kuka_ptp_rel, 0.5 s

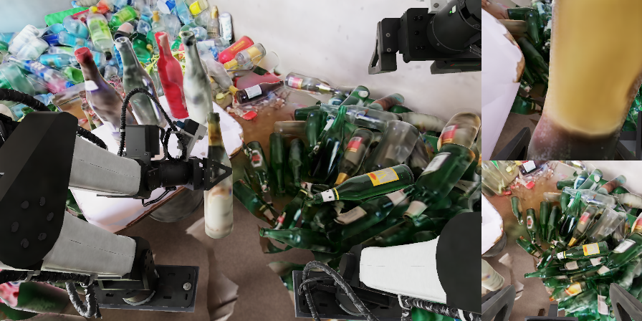R joints -12 77 99 -84 -7 -12, 276 -239 590, 49 1 -87, 3 -100 0, 94. L joints 1 81 15 17 55 1, 249 70 327, 40 -81 -44, -53 -59 61, 68. Camera -83 -1 832, 58 3 -81, 4 -100 -1

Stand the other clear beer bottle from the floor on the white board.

L: PTP_REL {A1 10.63, A2 -7.42, A3 2.50, A4 0.89, A5 4.62, A6 -7.52}
L: GRIP(27.2)
